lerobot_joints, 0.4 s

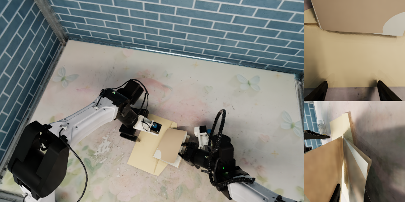R joints 22 107 38 26 -41 55, 314 -56 23, 25 82 -52, -11 -51 -86, 27. L joints -21 122 86 -49 24 79, 359 88 20, -7 -40 -91, -98 19 -1, 80. Camera 159 6 763, 41 8 -91, 19 -98 0
{"right_j1.pos": 22.3, "right_j2.pos": 107.3, "right_j3.pos": 37.6, "right_j4.pos": 26.0, "right_j5.pos": -41.3, "right_j6.pos": 54.8, "right_grip.pos": 29, "left_j1.pos": -21.3, "left_j2.pos": 122.1, "left_j3.pos": 86.2, "left_j4.pos": -49.2, "left_j5.pos": 23.9, "left_j6.pos": 78.5, "left_grip.pos": 86}

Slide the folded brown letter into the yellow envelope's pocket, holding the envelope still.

{"right_j1.pos": 19.7, "right_j2.pos": 106.4, "right_j3.pos": 38.6, "right_j4.pos": 20.5, "right_j5.pos": -44.0, "right_j6.pos": 50.5, "right_grip.pos": 30, "left_j1.pos": -21.7, "left_j2.pos": 123.5, "left_j3.pos": 86.2, "left_j4.pos": -49.4, "left_j5.pos": 23.5, "left_j6.pos": 78.7, "left_grip.pos": 86}
